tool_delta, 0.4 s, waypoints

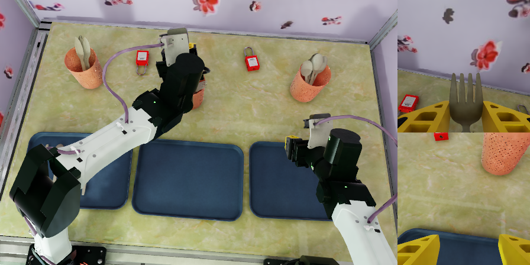R 285 762 262, -6 68 73, 100 0 9, 52. L -36 642 457, -2 28 96, 99 -13 6, 26. Camera 879, 1 94 34, 100 -1 0

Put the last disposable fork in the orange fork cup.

R500500500500500500501 L442507501504506510474
